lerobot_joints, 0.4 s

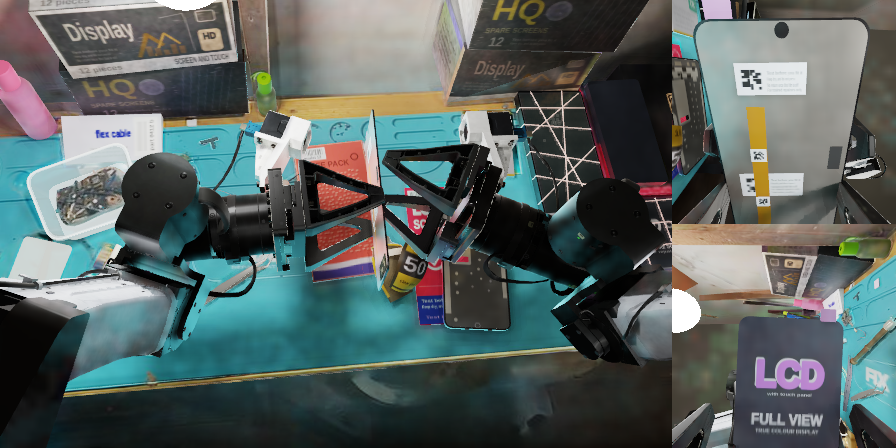R joints 32 105 32 73 -30 90, 323 -5 158, 46 89 -1, -2 0 -100, 95. L joints -23 109 37 70 65 -91, 296 22 156, 4 -100 -1, 4 -1 100, 73. Camera 107 92 653, 34 -8 -94, -9 -99 5
{"right_j1.pos": 32.1, "right_j2.pos": 105.3, "right_j3.pos": 31.5, "right_j4.pos": 72.7, "right_j5.pos": -30.1, "right_j6.pos": 90.1, "right_grip.pos": 100, "left_j1.pos": -22.9, "left_j2.pos": 109.1, "left_j3.pos": 37.1, "left_j4.pos": 70.5, "left_j5.pos": 65.4, "left_j6.pos": -91.0, "left_grip.pos": 77}

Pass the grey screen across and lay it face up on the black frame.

{"right_j1.pos": 32.7, "right_j2.pos": 106.3, "right_j3.pos": 33.0, "right_j4.pos": 72.0, "right_j5.pos": -28.4, "right_j6.pos": 89.7, "right_grip.pos": 100, "left_j1.pos": -22.8, "left_j2.pos": 108.8, "left_j3.pos": 37.3, "left_j4.pos": 70.3, "left_j5.pos": 65.5, "left_j6.pos": -90.8, "left_grip.pos": 70}
